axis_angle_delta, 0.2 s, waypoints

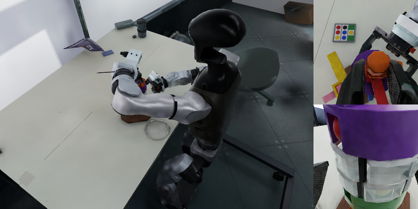R 290 9 128, 48 87 -10, 88 -48 0, 84. L 296 9 245, 17 -68 -72, -98 -21 -3, 19. Camera -109 506 825, 34 -54 -77, -84 -53 0

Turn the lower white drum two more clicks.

right position: 0.3 -0.2 0.3; rotation: 0.01 -0.06 -1.00 12.5; gripper: 8.4
left position: 0.0 0.0 -0.1; rotation: 0.31 -0.12 -0.94 0.6; gripper: 0.7
